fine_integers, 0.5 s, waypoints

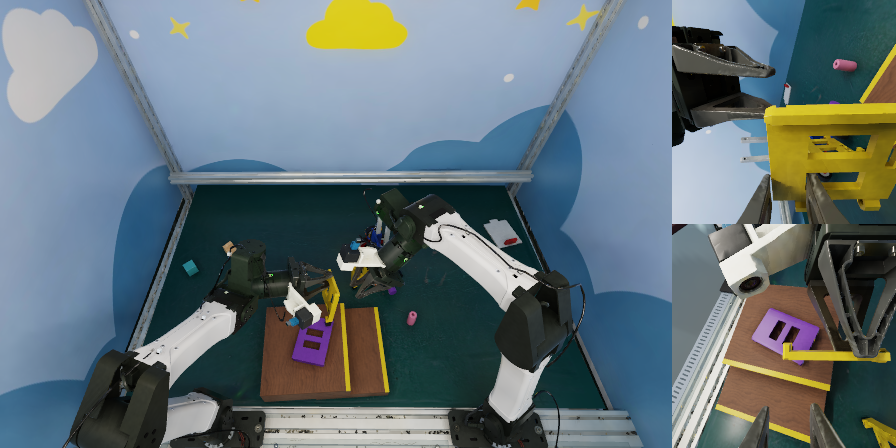R 237 -4 218, -32 64 -70, 94 30 -16, 31. L 268 67 203, 24 -94 -25, -24 20 -95, 23. Camera -126 36 892, 63 1 -78, 0 -100 -1
23707,-436,21799,-14697,-18755,-4348,3089,26811,6721,20281,-5259,23990,-18922,2336

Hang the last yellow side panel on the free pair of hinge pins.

23342,1199,19879,-14741,-18636,-4258,3236,26816,6719,20263,-5265,23995,-18920,0
